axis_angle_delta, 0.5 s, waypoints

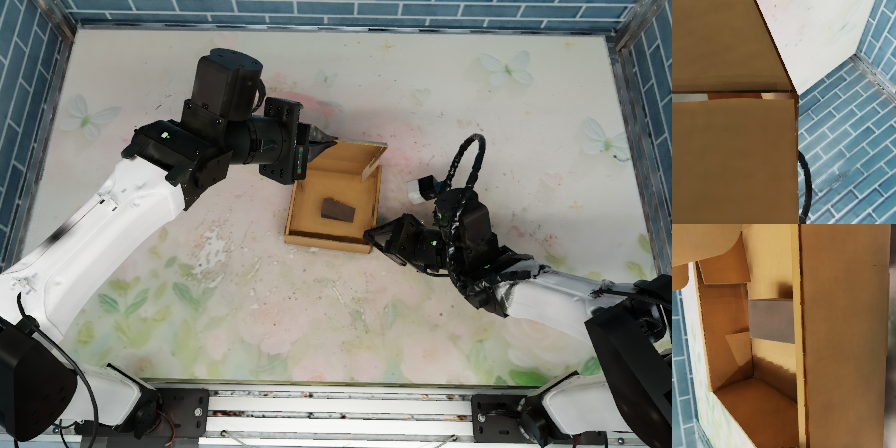R 279 -48 59, 34 78 -53, -8 -54 -84, 0. L 356 24 234, 35 -74 -58, 80 -9 59, 2. Camera 0 9 839, 36 0 -93, 2 -100 0

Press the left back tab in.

right rotation: -0.77 0.05 0.63 0.1
left position: 1.5 0.2 0.4; rotation: 0.08 1.00 -0.01 15.4; gripper: 0.0
